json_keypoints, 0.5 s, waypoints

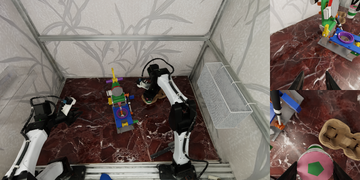R 415 -169 166, 14 18 -97, 82 -57 1, 63. L 286 254 201, 66 -56 -50, -64 -76 1, 38. Camera -121 -72 892, 63 0 -78, -1 -100 0
{"right": {"points": [398.1, -190.4, 282.7, 380.5, -145.1, 165.5, 448.6, -192.0, 166.3]}, "left": {"points": [207.1, 320.7, 261.3, 267.3, 231.2, 201.1, 305.0, 275.9, 200.7]}}

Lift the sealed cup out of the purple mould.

{"right": {"points": [461.5, -204.4, 257.8, 454.1, -156.0, 141.6, 511.5, -207.8, 142.1]}, "left": {"points": [207.0, 320.7, 261.3, 267.2, 231.4, 201.0, 304.8, 275.9, 200.7]}}
